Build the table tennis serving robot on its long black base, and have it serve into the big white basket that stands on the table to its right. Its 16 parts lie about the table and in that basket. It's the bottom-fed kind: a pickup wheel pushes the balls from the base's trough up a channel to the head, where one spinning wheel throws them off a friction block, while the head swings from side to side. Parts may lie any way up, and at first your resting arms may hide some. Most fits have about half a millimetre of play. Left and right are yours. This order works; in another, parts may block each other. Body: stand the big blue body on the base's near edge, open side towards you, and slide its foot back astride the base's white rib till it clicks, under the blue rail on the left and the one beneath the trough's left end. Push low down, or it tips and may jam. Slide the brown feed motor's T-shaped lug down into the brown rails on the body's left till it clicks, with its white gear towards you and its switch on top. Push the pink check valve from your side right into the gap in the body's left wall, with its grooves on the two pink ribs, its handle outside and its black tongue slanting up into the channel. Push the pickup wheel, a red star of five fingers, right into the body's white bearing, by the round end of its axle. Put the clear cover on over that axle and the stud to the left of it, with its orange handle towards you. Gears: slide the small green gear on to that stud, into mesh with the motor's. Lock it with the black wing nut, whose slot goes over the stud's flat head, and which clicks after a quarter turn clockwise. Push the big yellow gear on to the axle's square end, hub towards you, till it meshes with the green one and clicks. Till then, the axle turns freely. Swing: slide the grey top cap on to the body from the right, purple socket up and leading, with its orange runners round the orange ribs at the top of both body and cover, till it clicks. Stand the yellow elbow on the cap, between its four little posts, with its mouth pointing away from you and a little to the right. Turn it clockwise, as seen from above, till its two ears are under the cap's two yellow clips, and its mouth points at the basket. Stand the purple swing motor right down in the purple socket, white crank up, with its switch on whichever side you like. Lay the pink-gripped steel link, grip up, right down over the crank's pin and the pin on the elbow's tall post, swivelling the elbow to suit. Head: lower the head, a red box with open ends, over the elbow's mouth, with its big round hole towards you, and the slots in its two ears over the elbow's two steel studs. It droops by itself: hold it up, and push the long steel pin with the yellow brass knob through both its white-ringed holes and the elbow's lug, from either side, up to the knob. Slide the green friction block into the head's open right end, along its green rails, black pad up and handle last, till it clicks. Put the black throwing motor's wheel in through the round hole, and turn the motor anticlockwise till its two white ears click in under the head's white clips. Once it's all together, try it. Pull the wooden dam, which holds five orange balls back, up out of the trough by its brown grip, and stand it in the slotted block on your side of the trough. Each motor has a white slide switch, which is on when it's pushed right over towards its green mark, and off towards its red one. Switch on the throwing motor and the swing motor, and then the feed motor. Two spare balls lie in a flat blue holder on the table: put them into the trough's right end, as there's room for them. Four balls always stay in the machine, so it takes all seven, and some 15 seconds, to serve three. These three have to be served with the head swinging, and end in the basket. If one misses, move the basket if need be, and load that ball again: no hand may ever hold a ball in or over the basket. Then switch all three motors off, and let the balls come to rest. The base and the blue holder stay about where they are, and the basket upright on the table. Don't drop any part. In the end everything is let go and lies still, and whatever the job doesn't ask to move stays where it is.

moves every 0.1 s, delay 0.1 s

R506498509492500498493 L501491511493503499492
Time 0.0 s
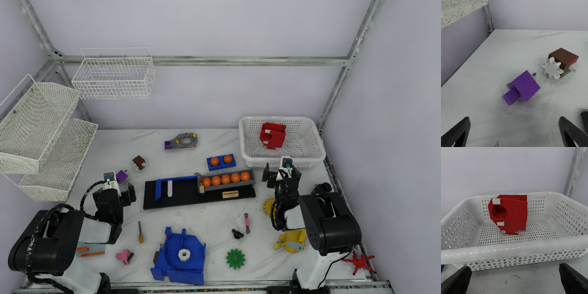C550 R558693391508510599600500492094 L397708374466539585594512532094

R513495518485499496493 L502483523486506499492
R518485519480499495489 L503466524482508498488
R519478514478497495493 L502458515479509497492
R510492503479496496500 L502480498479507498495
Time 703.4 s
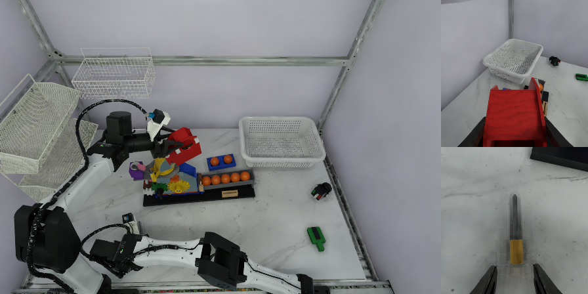C550 R427719323482582555593497535039 L467652385584533544547499412056

R498506508
R498503508
R498500508
R498499507
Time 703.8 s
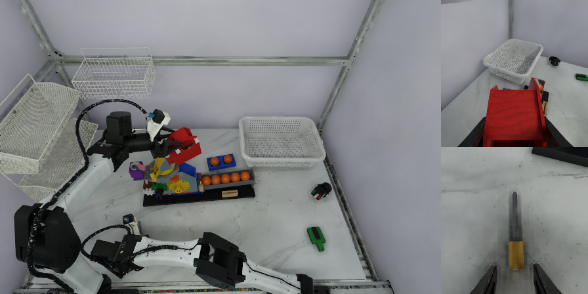C550 R428721324483582555593495536039 L467652385584533544547499412056

R498499506
R498499506
R499499506
R499499506
R499499505
R499499504
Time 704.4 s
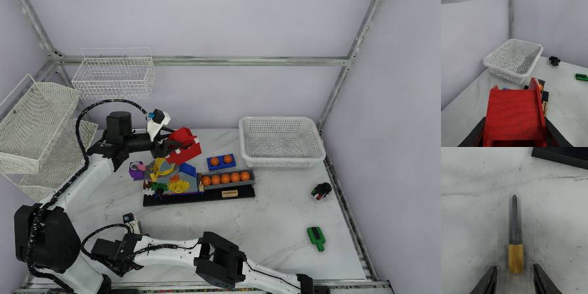C550 R427721324483582555593496535039 L467652385584533544547499412056

R499499503
R499499503
R499499503
R499499503
R499499503
R499499503
R499499503
R499499502
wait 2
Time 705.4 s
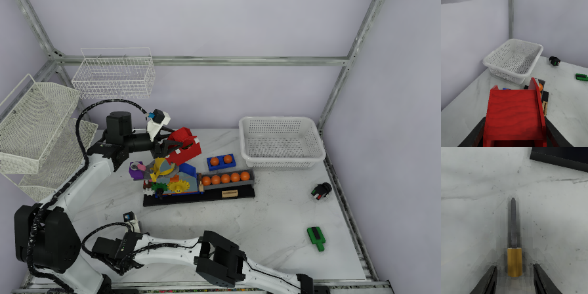C550 R427721325483582555594496535039 L467652385584533544547499412056

hold
R500500499500500500460
R500500499500500500460
R500500499500500500483
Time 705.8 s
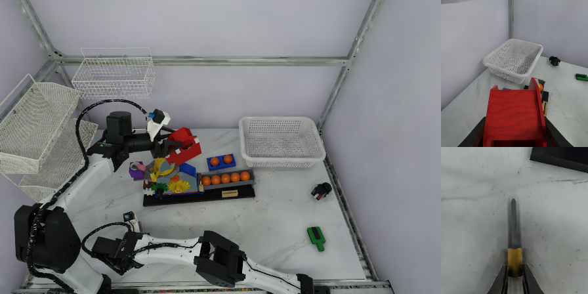C550 R427721325482582555594496535015 L467652385584533544547499412056

R500500499500500500486
R500500499500500500486
R500500499500500500486
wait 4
R504488499499500499490
R509475499499500497490
R521458498498500498490
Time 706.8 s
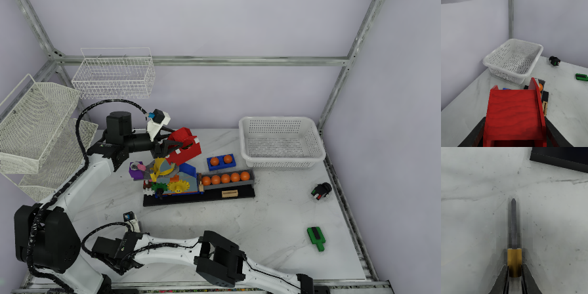C550 R427720325483582555594496535014 L467652385584533544547499412056

R533445497497500500490
R547439500495500503490
R551431504494500509490
R543429514491500516490
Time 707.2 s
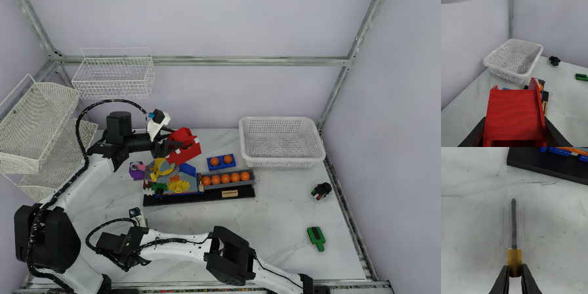C550 R440708326486584553594494534014 L467652385584533544547499412056

R533434521489500522490
R524437524488498525490
R521440522488496526490
R521438516490492527490
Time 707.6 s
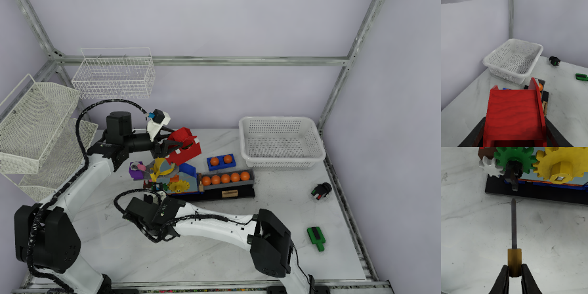C550 R453689336472584546594516529014 L467652385584533544547499412056

R522436511492490528490
R525434507495488529490
R524432505498488530490
R512439516500487527490
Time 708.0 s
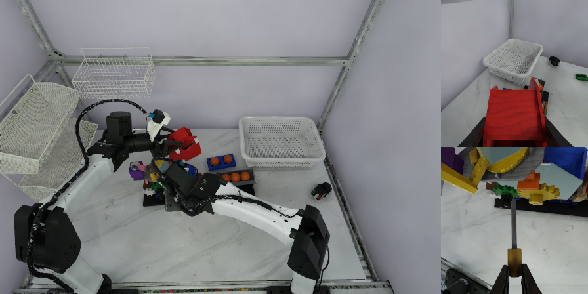C550 R465672344452578539587540529014 L467652385584533544547499412056

R500446527502487525490
R490463520502488518490
R485474507502489513490
R483482495502490509490
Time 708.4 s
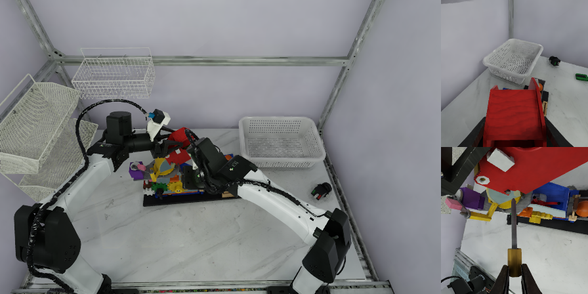C550 R469662354440570538580552531014 L467652385584533544547499412056

R485484492502491508490
R487484494503493507490
R488483495503494507490
R488483495503495507490
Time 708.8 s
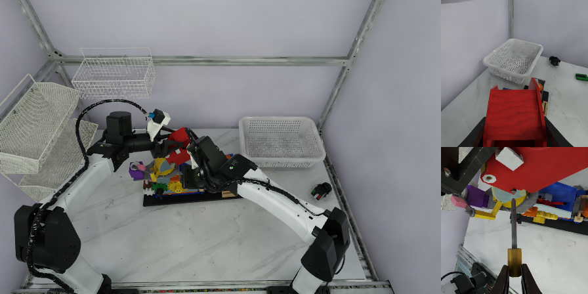C550 R468663353438570536578553533014 L467652385584533544547499412056

R488483495503495507490
R488483495503495507490
R489483496503495507490
R489483496503495507490
R491484497503495506490
R492486497503496506490
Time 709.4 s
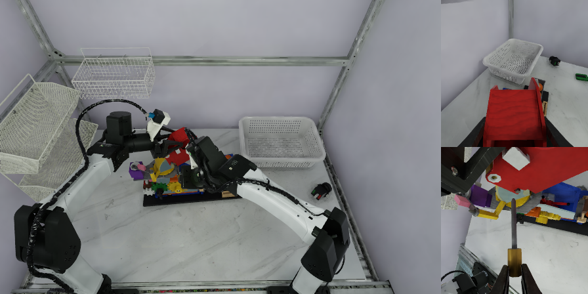C550 R467662352437569535577554534014 L467652385584533544547499412056

R492486497502496506490
R493487497502497505490
R494488497502497505490
R494488497502497505490
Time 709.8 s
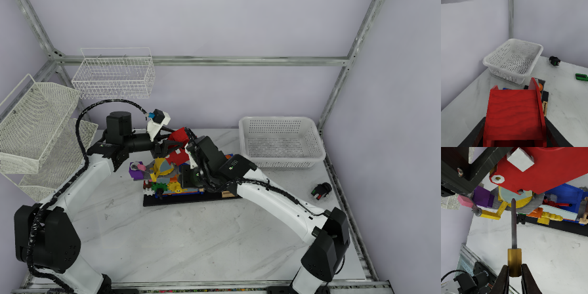C550 R467661352436568535576554535014 L467652385584533544547499412056

R494488497502497505490
R494488497502497505490
R494488497502497504490
R494488497502497504490
R495488497502497504490
R495489497502497504490
R495489496502497504490
R495489496502497504490
R495489497502497504490
R495489497502497504490
R495489496502497504490
R495489496502497504490
R495490496502497504490
R495489497502497504490
R495489497502497504490
R495489496502497504490
R495489497502497504490
R495489497502497504490
R495489496502497504490
R495489496502497504490
R495489497502497504490
R495489497502497504490
R495489496502497504490
R495489497502497504490
R495489497502497504490
R495489497502497504490
R495489497502497504490
R495489497502497504490
R495490497502497504490
R496491497501498503490
R498492498501499503490
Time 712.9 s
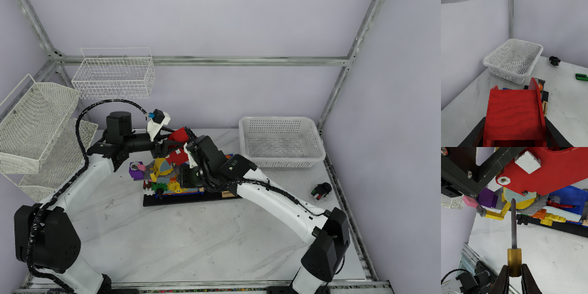C550 R465660352434567534575555537014 L467652385584533544547499412056

R499493498
R499493498
R500494498
R500494498
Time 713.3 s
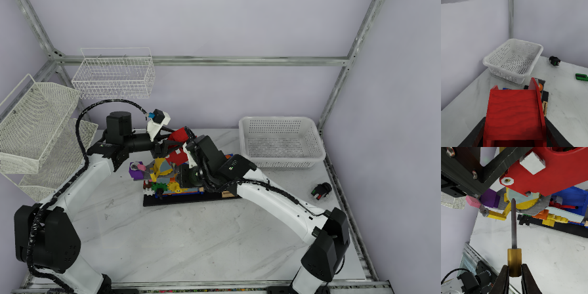C550 R465660352433566534574556537014 L467652385584533544547499412056

R500494498
R501494498
R501494498
R501494498
R501494498
R501494498
R501495499
R501495499
R501495499
R501495499
R501495498
R500495501
R499495504500500502490
R498495505
R497495508499500503490
R496497510499500503490
R496501510498501503490
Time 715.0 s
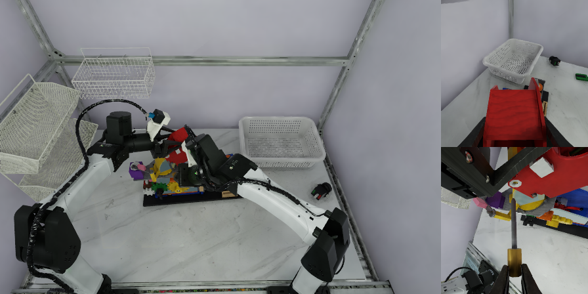C550 R464657352431564533572558538014 L467652385584533544547499412056

R497505510
R497507508
R498507506
R499506506
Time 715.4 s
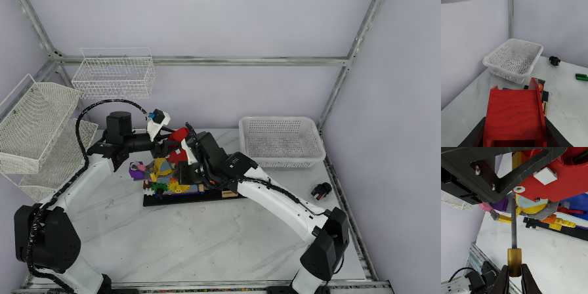C550 R463657353429563533571559539014 L467652385584533544547499412056

R499505506
R499506506
R499506506
R499506506
R499506506
R499506506
R499505505
R500503504
R500501502
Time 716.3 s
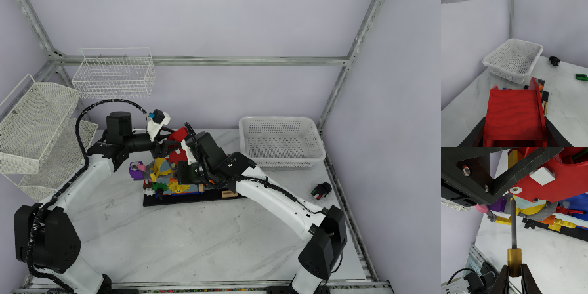C550 R463658354430563533571559538014 L467652385584533544547499412056

R500500502
R500500502
hold
hold
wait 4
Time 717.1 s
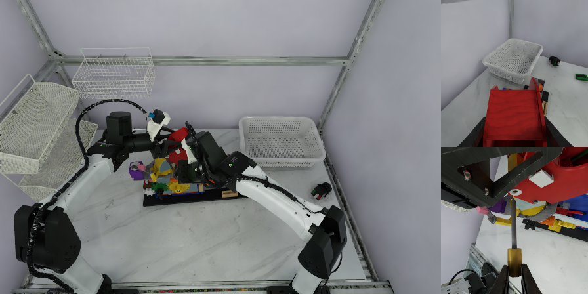C550 R463658354430563533571560537014 L467652385584533544547499412056

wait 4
R500501501
R500500502
R500501504
R499500504
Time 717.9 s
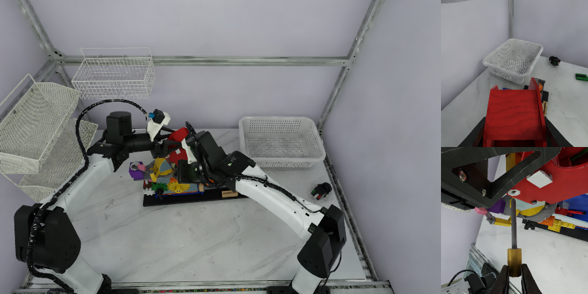C550 R463658355430563533571560536014 L467652385584533544547499412056

R500500503
hold
hold
hold
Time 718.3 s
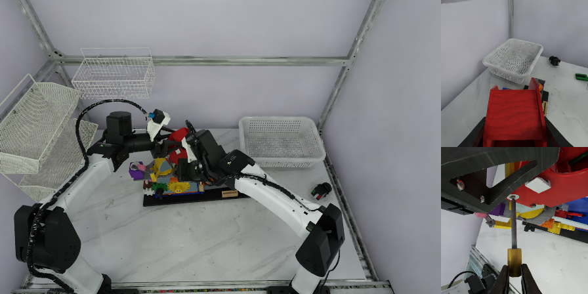C550 R463658356430563533571560536014 L467652385584533544547499412056

hold
R500501500
R499501501
R499501502
R498501502
R499502502
R499501502
R499502502
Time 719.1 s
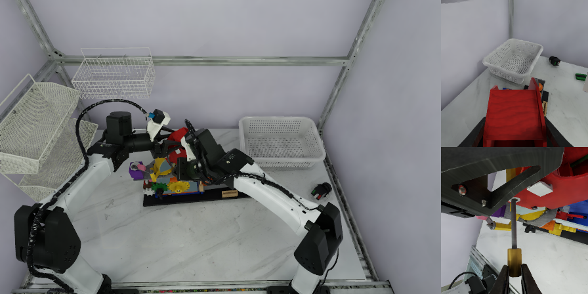C550 R462658357430563533571560536014 L467652385584533544547499412056

R499501502501500499490
R499502501
hold
hold
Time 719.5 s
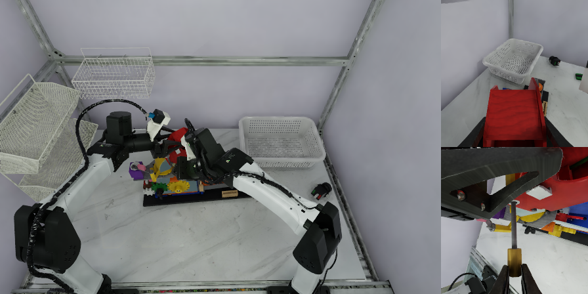C550 R462658357430563534571560536014 L467652385584533544547499412056

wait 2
R497501506
R494501512
R491501516
R491501516
R492500514
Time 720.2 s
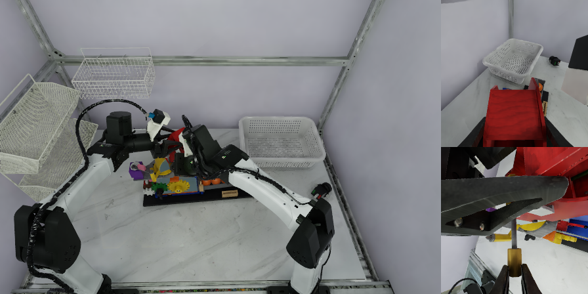C550 R459658363430563535572560536014 L467652385584533544547499412056

R493500511499498500490
R494500508
R493501510
R492501512
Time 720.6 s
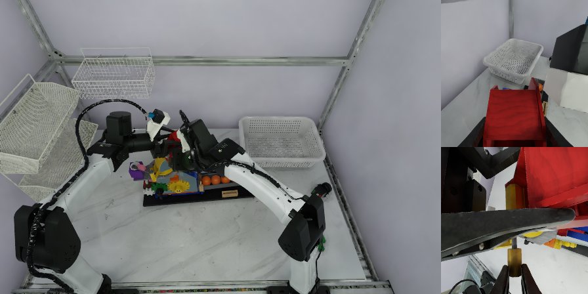C550 R458658365431565533572559536014 L466652385584533544547498412056

R491501514
R491502514501501503490
R491501514501501503490
R491501513
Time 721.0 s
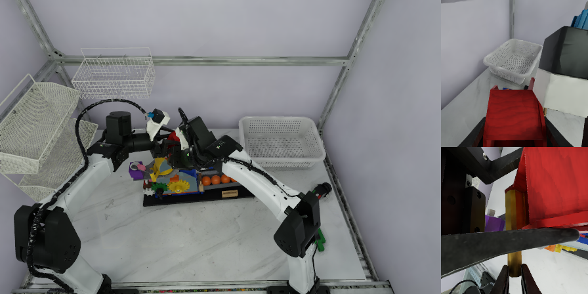C550 R457658367431564533572559536014 L466652385584533544547498412056

R494500508
R496500503
R497500502
R497500502
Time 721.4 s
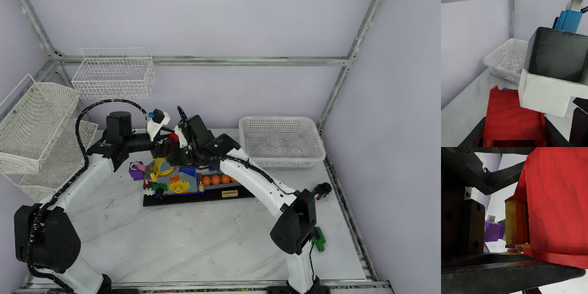C550 R456659369430564533572559536014 L466652385584533544547498412056

R497500502
R497500502
R497500502
R497500502
R497500502
R497500502
R497500502
R497500502
R497500502
R497500502
R499500501
R500500500500500500490
R500500500500500500514
R500500499500500500507
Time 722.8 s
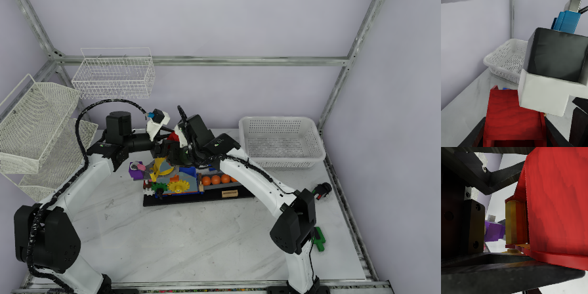C550 R456659369430564533571560536015 L466652385583533544547498412056

R499500499500500500505
R499496501
R500495501
R501495502
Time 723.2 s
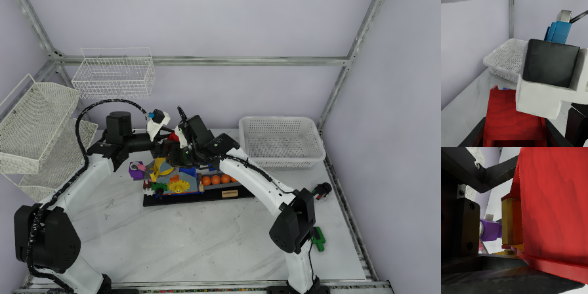C550 R456660369430564531572560535020 L466652385584533544547499412056

R500495501
R500495501
R500495501
R501495501
R501495501
R500495501
R500495501
R500495501
R501495502
R501495501
R500495501
R500495501
R500495501
R501495501
R500495501
R501495501
R500495501
R501495502
R500495501
R500495501
R500495501
R501495502
R501495502
R500495501
R500495501
R500495501
R500495501
R500495501
R500495501
R501495501
R500495501
R501495502
R501495502
R501495502
R500495501
R500495501
R500495501
R501495502
R501495502
R501495502
R500495501
R500495501
R501495501
R501495502
R501495502
R501495502
R501495501
R500495501
R500496501
R505496498500500499500
R511497494499500498500
R515492491
R518487488
R524477487500500500500
R529467486502500500500
R526470485
R520479484
R514492484499498497500
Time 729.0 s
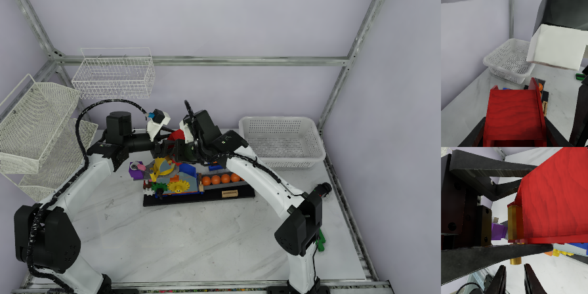C550 R460652370429561535570561536020 L466652385584533544547498412056

R513501485497498496500
R513502485497498496500
R513502485497498496500
R512502484497498496500
R512502484497498496500
R512502484497498496500
R513502485497498496500
R513502485497498496500
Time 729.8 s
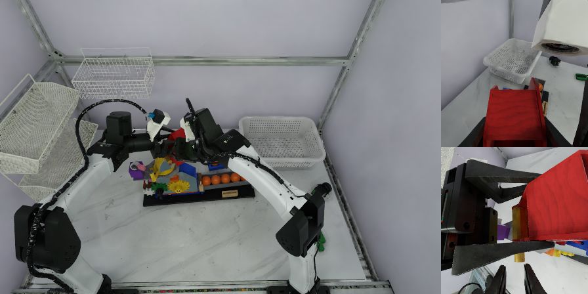C550 R460651370428560536570562537020 L466652385584533544547499412056

R511503485497498496500
R510506487496498495500
R510509487496498495500
R510509488496498495500
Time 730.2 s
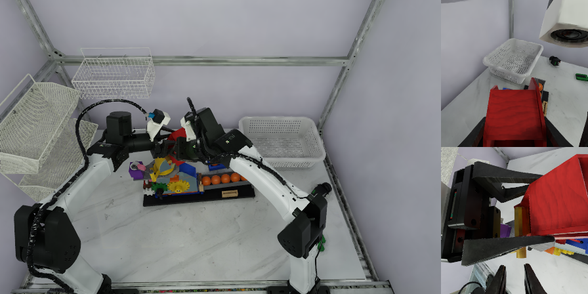C550 R461650369428560536570562537020 L466652385584533544547499412056

R509507488497498496500
R509507488497498496500
R509507488497498496500
R509507489497498496500
R509506489497498496500
